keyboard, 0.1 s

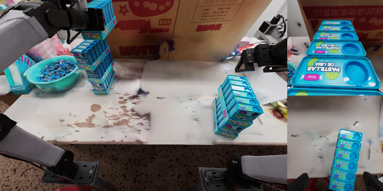R 364 249 341, 3 87 49, 100 0 -5, 92. L -208 148 553, 7 29 95, 100 1 -7, 81. Camera 564, -2 74 67, 100 3 0

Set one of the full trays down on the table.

L> d11 f2 s4 x19
